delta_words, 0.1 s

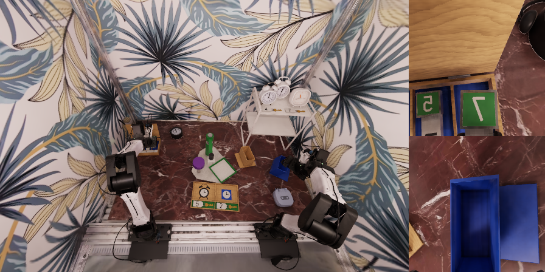R 494 765 394, -4 84 55, 81 35 -48, 84. L -312 807 586, 8 77 64, 100 -6 -5, 20. Camera 887, 2 79 62, 100 -3 0

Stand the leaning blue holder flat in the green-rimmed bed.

R left 2 away 5 tipleft 1 open 1 L down 16 near 3 tipnear 1 close 14
